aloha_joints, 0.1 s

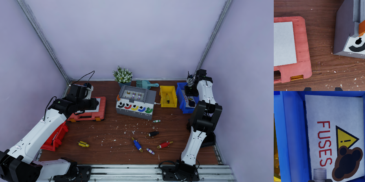R joints -17 122 112 -59 -6 -16, 476 -435 130, 37 1 -93, -1 -100 -2, 14. L joints -19 74 71 -48 1 -17, 328 189 233, 60 -22 -77, -11 -98 19, 26. Camera -117 -69 877, 64 1 -77, 0 -100 -1
[-0.334, 1.300, 1.246, -0.832, 0.010, -0.293, 0.29, -0.299, 2.135, 1.954, -1.035, -0.110, -0.279, 0.15]

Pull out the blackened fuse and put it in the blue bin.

[-0.334, 1.300, 1.246, -0.832, 0.010, -0.293, 0.29, -0.339, 2.104, 1.908, -0.939, -0.168, -0.367, 0.00]
